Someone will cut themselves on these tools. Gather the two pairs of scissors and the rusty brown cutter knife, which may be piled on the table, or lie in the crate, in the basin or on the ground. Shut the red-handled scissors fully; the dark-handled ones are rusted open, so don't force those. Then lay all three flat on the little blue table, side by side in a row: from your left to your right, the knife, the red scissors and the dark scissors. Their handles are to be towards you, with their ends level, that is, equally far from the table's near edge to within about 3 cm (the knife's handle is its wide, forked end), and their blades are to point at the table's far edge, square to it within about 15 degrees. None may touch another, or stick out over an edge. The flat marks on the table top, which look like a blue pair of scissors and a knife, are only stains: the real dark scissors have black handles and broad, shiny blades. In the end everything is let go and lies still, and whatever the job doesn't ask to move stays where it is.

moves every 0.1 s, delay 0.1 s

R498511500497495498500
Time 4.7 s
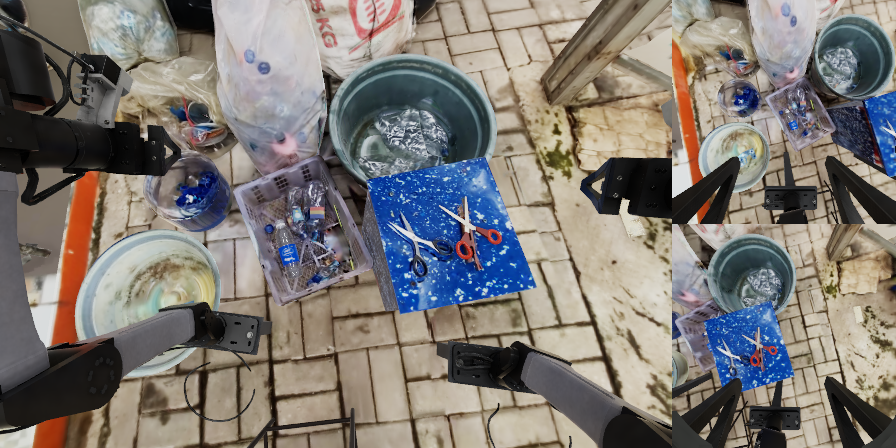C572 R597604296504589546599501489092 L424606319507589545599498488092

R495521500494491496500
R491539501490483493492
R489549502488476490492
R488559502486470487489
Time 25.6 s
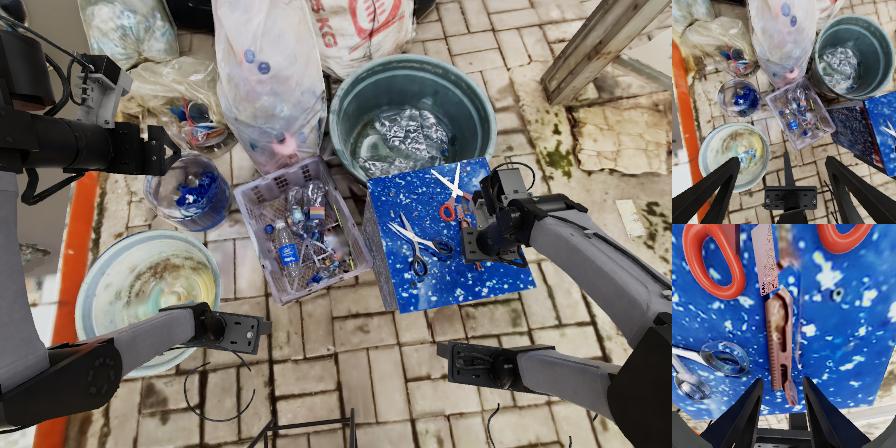C572 R571673287500600499600500499045 L424606319507589545599498488092

R502514501
R502514501
R502514501
R501514501
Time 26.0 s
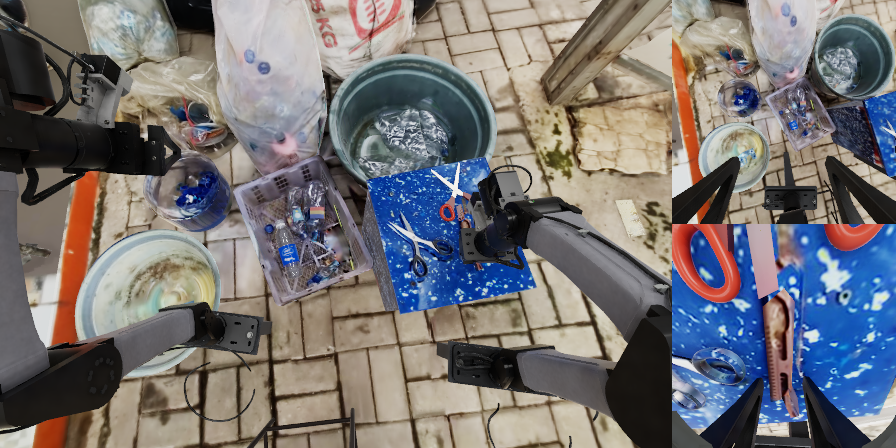C572 R570676287500600499600500499045 L424606319507589545599498488092

R501514500
R500500500500500500500
hold
R500499500
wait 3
R500499502501500500460
R500499502501500500460
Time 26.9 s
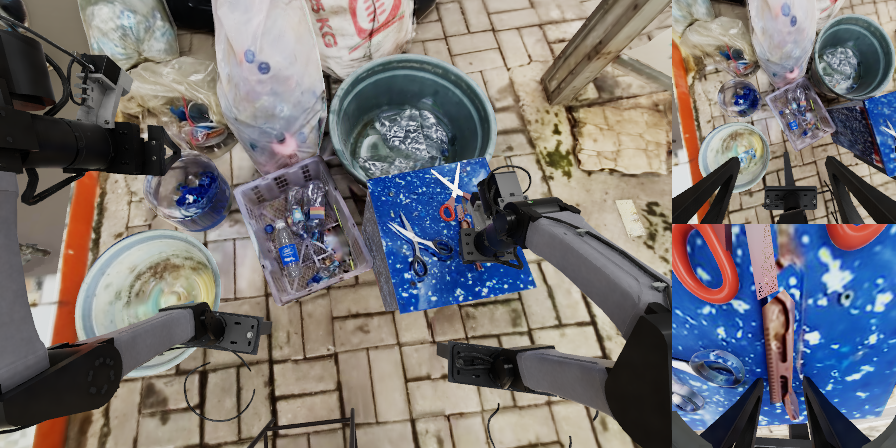C572 R570676287500600499600500499034 L424606319507589545599498488092

R501499502501500500478
R500499502501500500478
R500499502501500500478
R500477502
R500454502
R500456502
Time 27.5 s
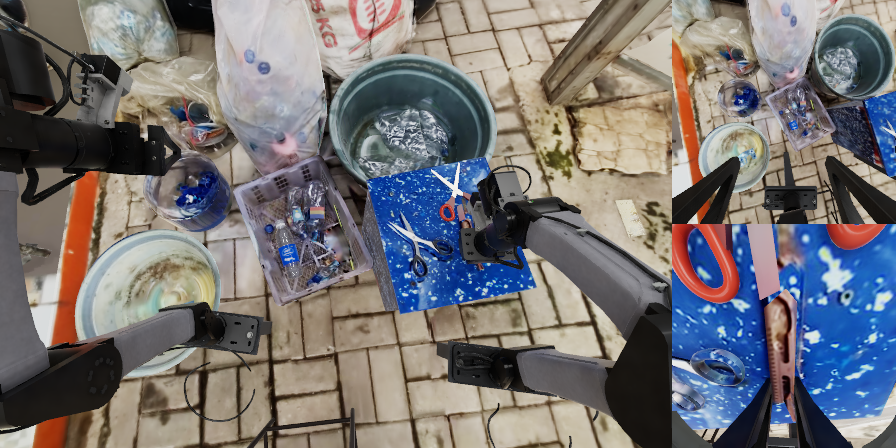C572 R570674287500600499600500499023 L424606319507589545599498488092

R501468500
R501488491497500500490
R502496489495500499490
R501496494497500500490
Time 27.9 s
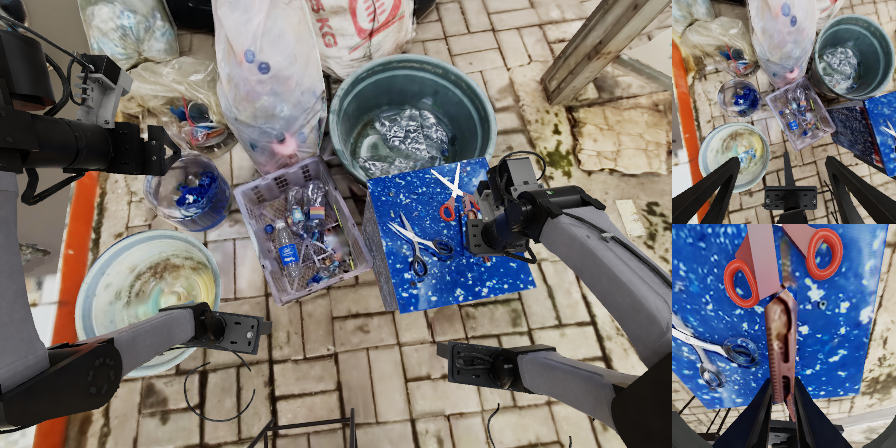C572 R570666289499600502600501499023 L424606319507589545599498488092

R501496496
R501496497
R501496498
R500496498
R500496498
R500496498
R501496498
R501496498
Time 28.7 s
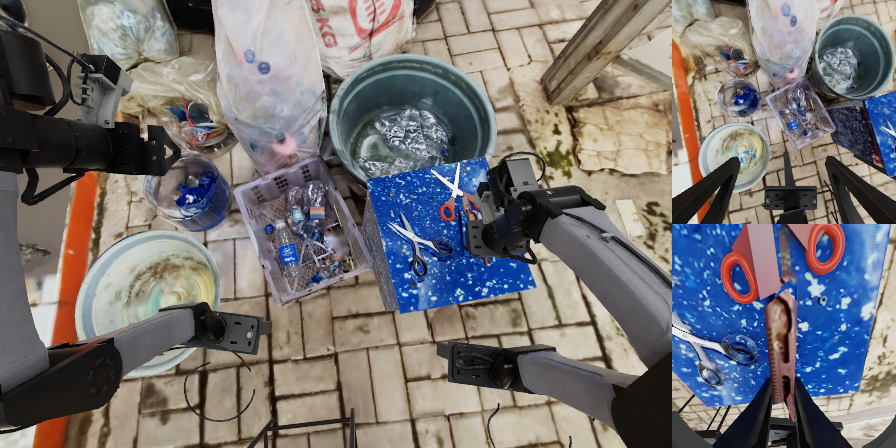C572 R570666288500600501600500499023 L424606319507589545599498488092

R500496499
R500496500
R500496500
R500496500
R500496500
R500496500
R500496501
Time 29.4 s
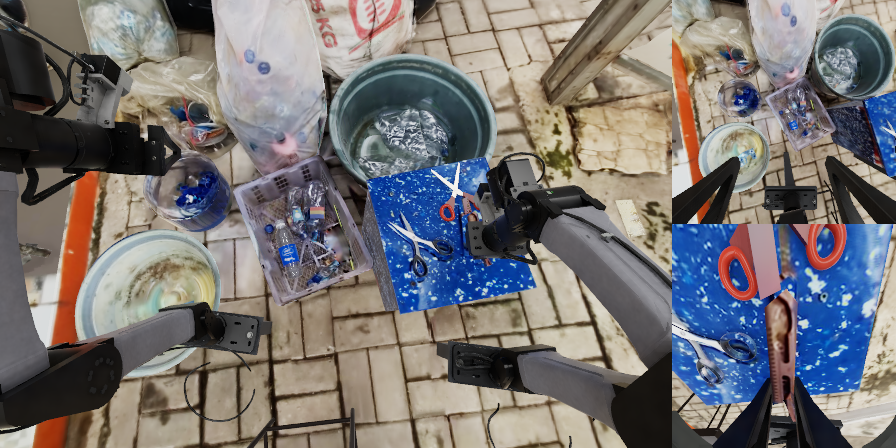C572 R570666287500600500600500499023 L424606319507589545599498488092

R500496501
R500497501
R500498501
R500498501
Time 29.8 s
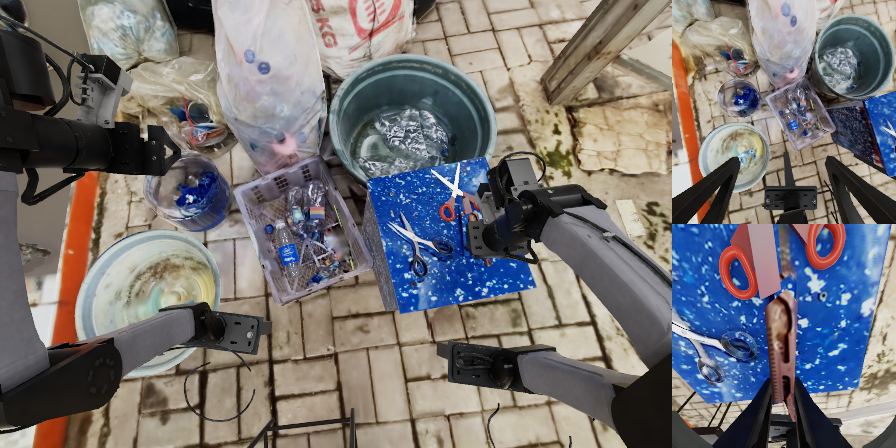C572 R571665287500600499600500499023 L424606319507589545599498488092

R499498501
R496487500501499500490
R492477498501497500490
R473477489501496500490
R455484479500495500490
R440494468498496499490
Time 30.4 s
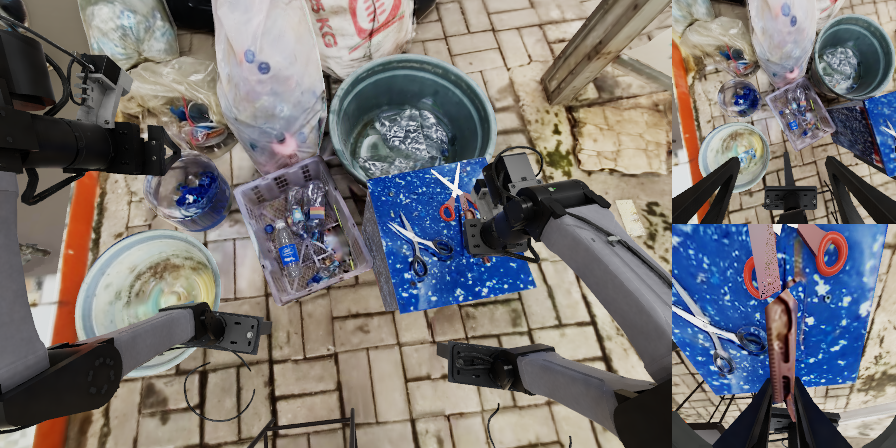C572 R565660286499600501600501504023 L424606319507589545599498488092

R436498464498498499490
R439500467499501499490
R444501471500503499490
R457512481500505499490
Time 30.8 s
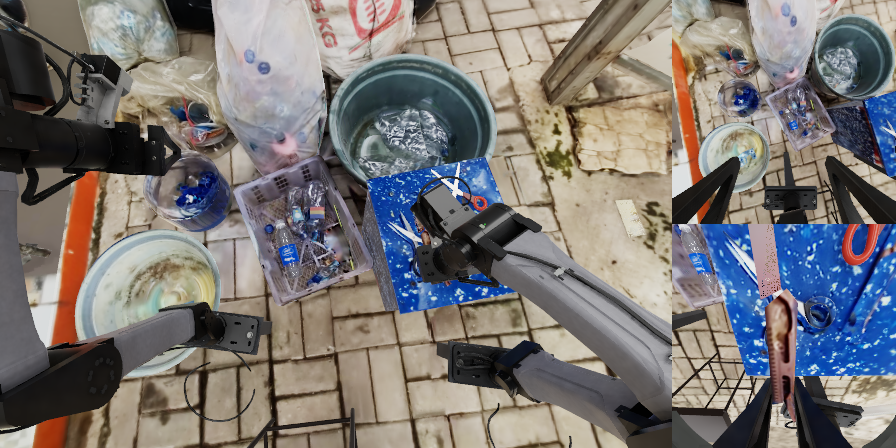C572 R543659275500600500599500517023 L424606319507589545599498488092

R467524487499506499490
R481532495500507499490
R489535501501506500490
R495532502501504500490
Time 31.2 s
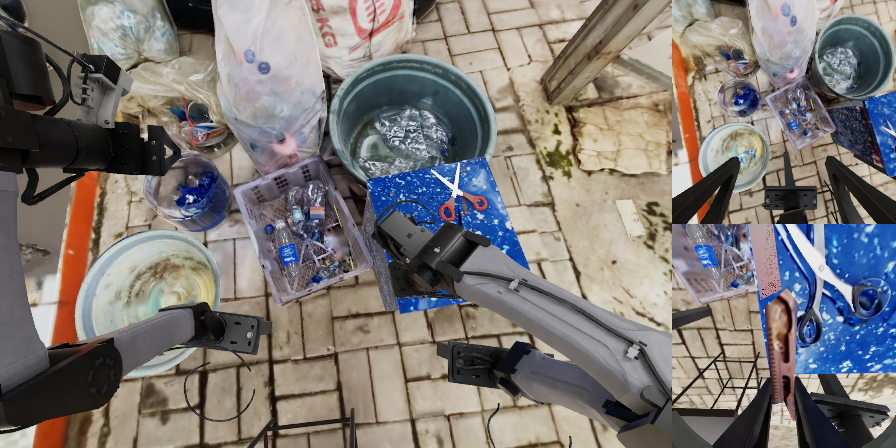C572 R533663270501600498599499515023 L424606319507589545599498488092

R496527503
R496519503
R497514503
R499512501
